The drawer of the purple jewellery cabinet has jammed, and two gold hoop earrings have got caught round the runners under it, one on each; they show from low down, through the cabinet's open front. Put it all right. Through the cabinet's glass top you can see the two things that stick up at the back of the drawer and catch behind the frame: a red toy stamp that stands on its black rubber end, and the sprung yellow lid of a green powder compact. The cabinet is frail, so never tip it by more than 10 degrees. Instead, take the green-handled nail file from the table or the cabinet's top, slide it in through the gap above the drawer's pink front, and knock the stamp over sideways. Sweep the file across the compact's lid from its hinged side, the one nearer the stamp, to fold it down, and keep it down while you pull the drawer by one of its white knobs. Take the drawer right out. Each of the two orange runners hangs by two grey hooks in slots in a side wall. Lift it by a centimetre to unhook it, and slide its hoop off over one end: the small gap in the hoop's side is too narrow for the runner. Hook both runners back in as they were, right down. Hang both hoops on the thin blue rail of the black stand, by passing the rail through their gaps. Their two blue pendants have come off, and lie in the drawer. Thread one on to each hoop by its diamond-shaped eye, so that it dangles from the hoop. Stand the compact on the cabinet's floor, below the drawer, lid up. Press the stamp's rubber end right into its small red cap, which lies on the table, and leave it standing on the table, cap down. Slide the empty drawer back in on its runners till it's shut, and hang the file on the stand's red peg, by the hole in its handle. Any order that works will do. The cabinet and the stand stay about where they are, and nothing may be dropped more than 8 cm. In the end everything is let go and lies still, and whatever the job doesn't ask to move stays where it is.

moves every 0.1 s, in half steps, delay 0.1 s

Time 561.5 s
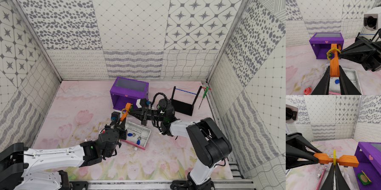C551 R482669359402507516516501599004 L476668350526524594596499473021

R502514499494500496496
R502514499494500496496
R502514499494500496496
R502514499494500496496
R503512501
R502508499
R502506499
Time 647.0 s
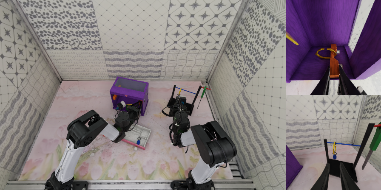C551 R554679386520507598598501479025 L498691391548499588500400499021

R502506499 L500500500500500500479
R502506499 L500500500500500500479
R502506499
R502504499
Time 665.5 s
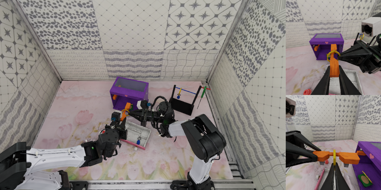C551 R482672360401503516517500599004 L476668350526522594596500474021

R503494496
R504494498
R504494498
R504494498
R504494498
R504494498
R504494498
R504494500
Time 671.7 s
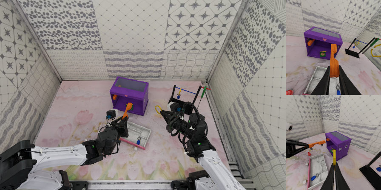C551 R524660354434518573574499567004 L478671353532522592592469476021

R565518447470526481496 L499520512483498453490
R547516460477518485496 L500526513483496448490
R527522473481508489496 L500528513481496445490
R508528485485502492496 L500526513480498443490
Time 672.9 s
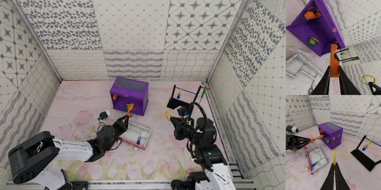C551 R534662347448533579583500555004 L479681359543519588547412496021

R496500493 L500510513483498439490
R496498493 L504512525485498440490
R497498495 L507514537487498439490
R497496495 L517514556495498451490
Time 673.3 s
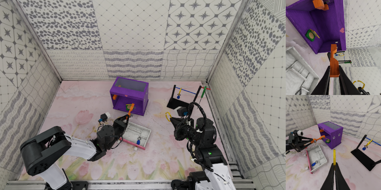C551 R534663346448534578583500556004 L480685363545516588523403506021

R498494496 L528500573506500459490
R495494496 L535484581514502466490
R496494497 L533482582519502475490
R496494497 L529486575518500482490
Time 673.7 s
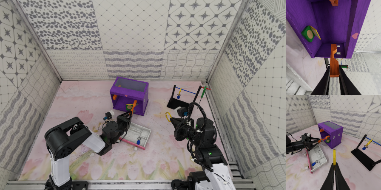C551 R535663346448535578583500556004 L484690374546509588507400507021

R496494497 L523488554514500488490
R496494497 L519490542510498493490
R496494497 L516492537507498496490
R496494497 L515494539505494497490
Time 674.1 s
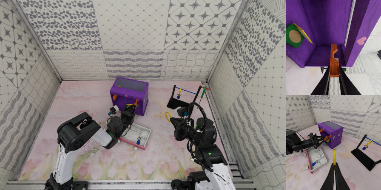C551 R535663346448534578583500556004 L489689383546501589501400501021

R496494497 L512502537503492501490
R496494497 L506510530499492503490
R496494497 L499516521498494505490
R498494496 L498520519498494505490
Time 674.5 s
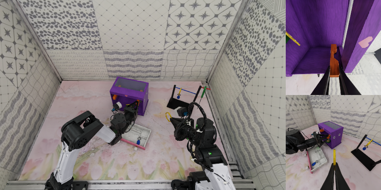C551 R535663346448534578583500556004 L493686388545497589498400498021

R498494496 L500520518498492505490
R499494498 L500518522498492505490
R497496499 L502514521498492505490
R497496499 L501514520498492505490
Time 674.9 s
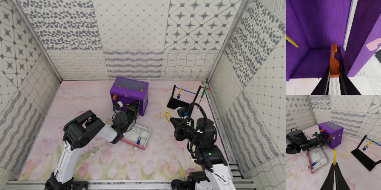C551 R534663346447534578583499556004 L494687390543497590498400497021

R497496499 L499516516496494505490
L496518511496494505490
L495518507496496505490
L494516505497496504490
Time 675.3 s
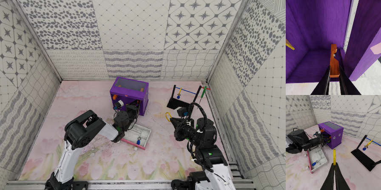C551 R534663346447534578583499556004 L495687392542497591498400497021

L494516505
L494516505
L494514505
L494512505
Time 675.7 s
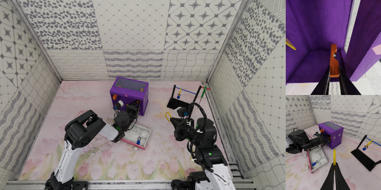C551 R534662346447534578583499556004 L495687392542498591499400498021

L496510505
L496510505
L496510505
L494510505
L494510505
L495512503
L496510502
L496510502
L495510503
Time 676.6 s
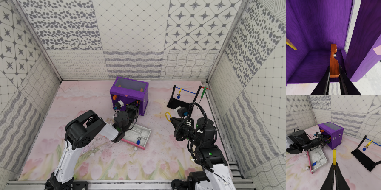C551 R534662346447534578583499556004 L495688392541498591499400498021

L496510505
L495510503
L496510502
L496508502
L496508502
L496508502
L496508502
L496508502
L496508502
L498508501
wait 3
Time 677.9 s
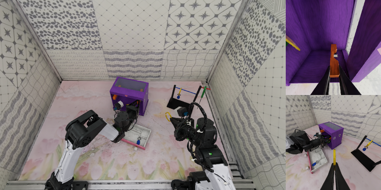C551 R534662346447534578583499556004 L495689392541499591500400499021

hold
L497498504
L494498505
L494498505
L496498505
L496498505
hold
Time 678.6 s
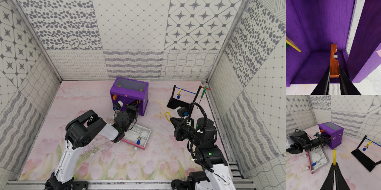C551 R534662346447534578583499556004 L494689393540499592500400499021

hold
hold
L496498502
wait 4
L500496500
L500492500502500499490
L500492500
L500492500
L500492500
L500492500
L500492500
L500494500
L500494500
L500494500
L500494500
L500492500
L500494500
L500494500
L500494500
L500494500
L500494500
L500494500
L500494500
L505494497502502499490
L509494495502506499490
L514492493502510499490
L520494490502512499490
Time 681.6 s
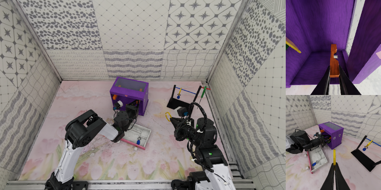C551 R534662346447534578583499556004 L494689393541499591500400498021

L520494490502514499490
L521492489502514499490
L523492488502516499490
L520494487502516499490
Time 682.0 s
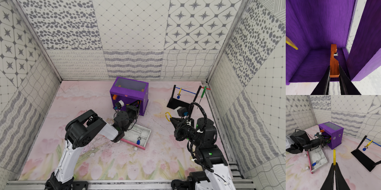C551 R534662346447534578583499556004 L496689392545499589500400498021

L520492487502514499490
L519494488502512499490
L521494485502512499490
L523494484502512499490
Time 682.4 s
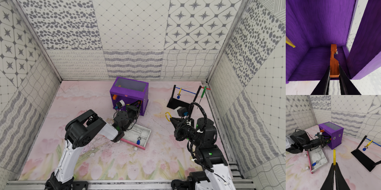C551 R534662346447534578583499556004 L497689392548498587500400498021

L520494486502510499490
L518494486502510499490
L518494486502510499490
L518494486502510499490
L518494486502510499490
L518494486502510499490
L518494486502510499490
L518494486502510499490
L518494486502508499490
L516494487502508499490
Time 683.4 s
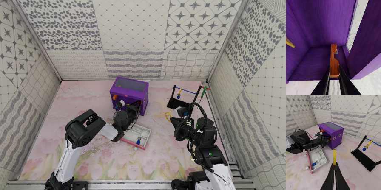C551 R534662346447534578583499556004 L497689392549498587500400498021

L516494487502508499490
L516494487502508499490
L516494487502508499490
L516494487502508499490
L516494487501508497490
L516494487501508497490
L516494487501508497490
L516494487501508497490
L514494488501508497490
L514496488501506497490
L514496488502506499490
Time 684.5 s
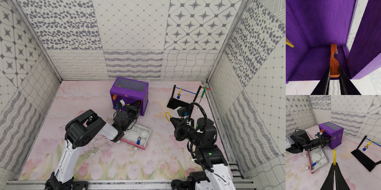C551 R534662346447534578583499556004 L497689391550498587500400498021

L513496491
L512496492
L512496492
L512496492
L512496492
L510496493
L510496493
L510496493
L510496493
L510496493
L510496493
L510496493
L508496494
L508496494
L508496494
L506504495498502501490
L503508496
L502514499496500505490
L500518500496500505490
L500524500494500505490
L500530500493500508490
L500530500493500508490
L500530500493500508490
L500530500493500508490
L500530500493500508490
L500530500493500508490
L500528500492500506490
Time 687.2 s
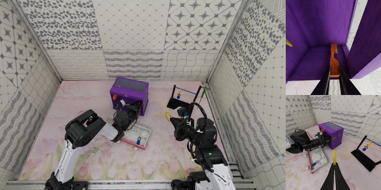C551 R534662346447534578583499556004 L498688391550498586500400497021

L500528500492500506490
L500528500492500506490
L500528500492500506490
L500528500492500506490
L500528500492500506490
L500528500492500506490
L500528500492500506490
L500524500494500505490
L498518501495500503490
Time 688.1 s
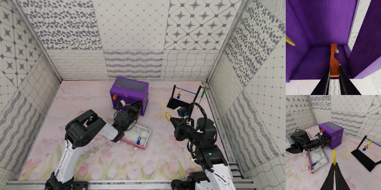C551 R534662346447534578583499556004 L498690391551500586502400499021

L498514501
L498512501
L498512501
L498512501
L498512501
L498512501
L498512501
L498512501
L498512501
L498512501
L498512501
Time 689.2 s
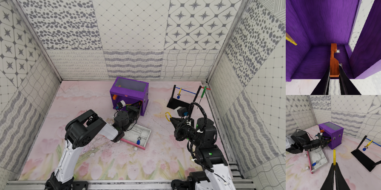C551 R534662346447534578583499556004 L498690391551501586502400500021

L498510501
L498510501
L498510501
L498510501
L495500503500500500530
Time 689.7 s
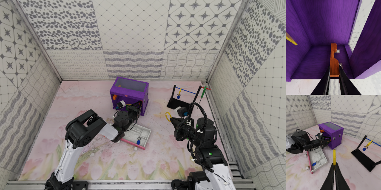C551 R534662346447534578583499556004 L498690391551500586501400500021

L491492505502500499530
L489488505503500496525
L480462513510492493500
L480462513510492493500
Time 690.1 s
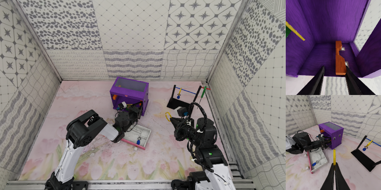C551 R534662346447534578583499556004 L500694390554505584504400503049

L480462513510492493500
L480462513510492493500
L480462513510492493500
L480462513510492493500
L480462513510492493500
L479464511510492493500
L479464511510492493500
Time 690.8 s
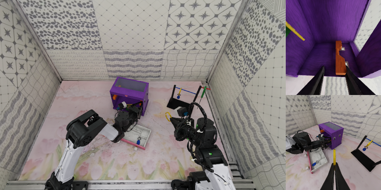C551 R534662346447534578583499556004 L500694390554505584504400503049

L480464510510490493500
L480464513508490494500
L480464513508490494500
L480464513508490494500
L480464513508490494500
L480464513508490494500
L480464513508490494500
L481466512508490494500
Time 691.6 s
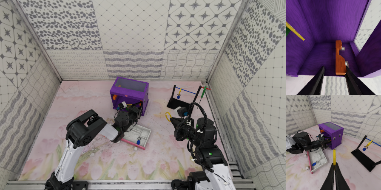C551 R534662346447534578583499556004 L500694390555505583503400503049

L481466512508490494500
L482466514508490494500
L482466514508490494500
L483466515508490494500
L483468515508490494500
L483468515508488494500
L483468515508490494500
L483468515508490494500
L483468515508488494500
L484468513508490494500
L483468515508490494500
L481468516508488494500
L483468515508488494500
L483468515508490494500
L481468516508488494500
L483468515508488494500
L483468515508490494500
L481468516508488494500
L483468515508488494500
L483468515508490494500
L481468516508488494500
L481468516508488494500
L483468515508490494500
L481468516508488494500
L483468515508488494500
L483468515508490494500
L481468516508488494500
L483468515508488494500
L483468515508490494500
L481468516508488494500
L483468515508488494500
L485468514508490494500
L481468516508488494500
L481468516508488494500
L483468515508488494500
L481468516508488494500
L481468516508488494500
L481468516508488494500
L481468516508488494500
L481468516508488494500
L486470512508490494500
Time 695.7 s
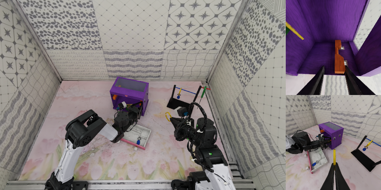C551 R534662346447534578583499556004 L500693389555504583503400503049

L489474510506492495500
L493484508505494497500
L494492505
L496494505
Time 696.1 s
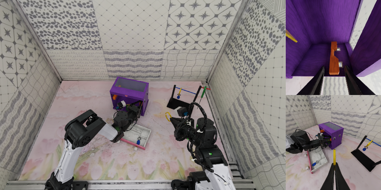C551 R534662346447534578583499556004 L499691390553501585502400500049

L496494505
L496496505
L496496505
L496496505
L496496505
L496498505
L497498504
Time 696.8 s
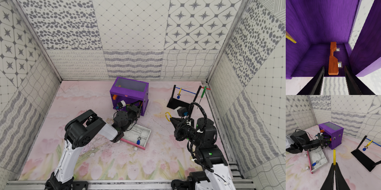C551 R534662346447534578583499556004 L499690390553500585502400500049

L497498504
L497498504
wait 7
L493500490500500500506
L487502480500500500506
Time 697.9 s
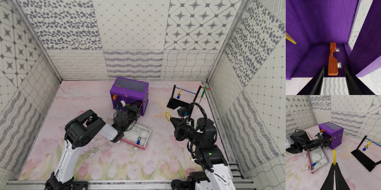C551 R534662346447534578583499556004 L498690390552500585501400499050

L479502468
L478502462
L472486449
L467472438
